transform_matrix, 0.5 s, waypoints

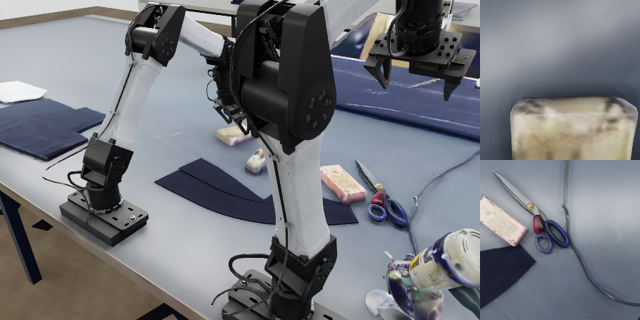R 277 -282 326, 49 -3 -87, -4 -100 1, 95. L 485 236 40, 24 -8 -97, -35 -94 -1, 94. Camera -377 -412 535, 70 52 -50, 59 -80 0
right matrix: 0.869 -0.041 0.492 0.277 -0.032 -0.999 -0.026 -0.282 0.493 0.007 -0.870 0.326; gripper: 0.095
left matrix: 0.906 -0.352 0.236 0.485 -0.342 -0.936 -0.081 0.236 0.250 -0.007 -0.968 0.040; gripper: 0.094

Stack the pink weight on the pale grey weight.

left matrix: 0.920 -0.349 0.178 0.455 -0.341 -0.937 -0.076 0.241 0.194 0.009 -0.981 0.085; gripper: 0.095
